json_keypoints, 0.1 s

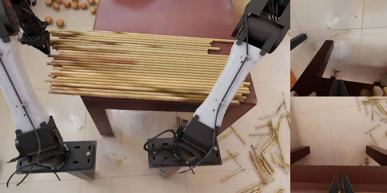R 411 -503 13, 4 -29 -96, -99 9 -7, 8. L 382 275 7, -17 -13 -98, 98 -9 -16, 3. Camera -124 -36 608, 46 -6 -89, -5 -100 4
{"right": {"points": [405.7, -468.7, 127.8, 424.4, -504.5, 13.9, 396.8, -502.1, 12.0]}, "left": {"points": [401.9, 290.8, 124.3, 393.3, 274.1, 5.2, 370.6, 276.1, 8.8]}}

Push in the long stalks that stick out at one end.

{"right": {"points": [406.8, -469.8, 130.1, 425.5, -505.6, 16.3, 397.9, -503.2, 14.4]}, "left": {"points": [402.0, 290.9, 124.3, 393.6, 274.1, 5.2, 370.8, 276.1, 8.8]}}
